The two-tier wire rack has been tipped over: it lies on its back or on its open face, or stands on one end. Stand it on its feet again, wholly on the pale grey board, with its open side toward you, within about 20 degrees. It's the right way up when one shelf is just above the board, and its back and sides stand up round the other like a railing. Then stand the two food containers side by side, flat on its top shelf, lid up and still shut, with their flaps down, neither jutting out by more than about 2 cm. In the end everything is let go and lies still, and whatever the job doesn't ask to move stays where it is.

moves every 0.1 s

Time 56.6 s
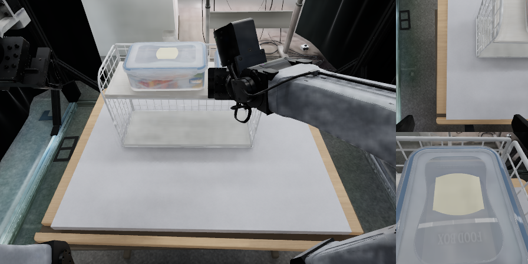C549 R522588370504557582600497498084 L427565334501589545600500499095

R501502499
R501502499
R501502499
R501502499
R501502499
R501502499
R501502499
R501502499499500499514
R501502499499500499511
R500502499499500499508
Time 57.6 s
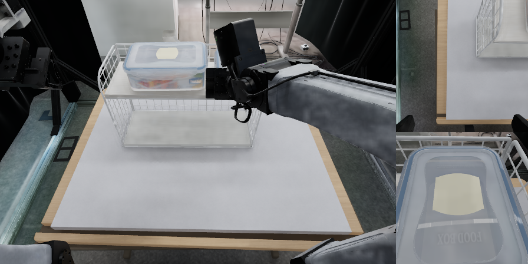C549 R522588370504557582600497498094 L427565334501589545600500499095

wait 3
R500500491
R500499484
R501498471
R501496460
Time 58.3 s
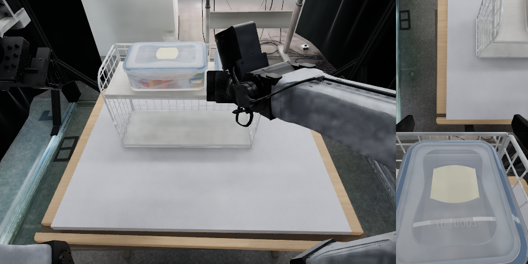C549 R522589366504557582600497498094 L427565334501589545600500499095

R500489454
R501483454
R503480457
R505484467501503500500
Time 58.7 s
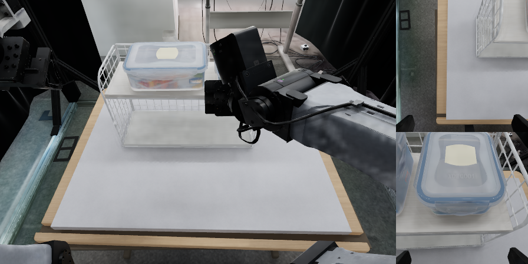C549 R521584353502558582600496500094 L427565334501589545600500499095

R506477461500504500500
R506468453500504499500
R505470462501503500500
R508474478503504501500
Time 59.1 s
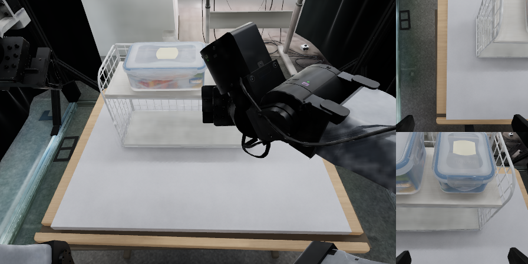C549 R520577341501558581600496502094 L427565334501589545600500499095

R511488492502505500500
R508494497501504500500
R505492499502503501500
R504491500502503501500
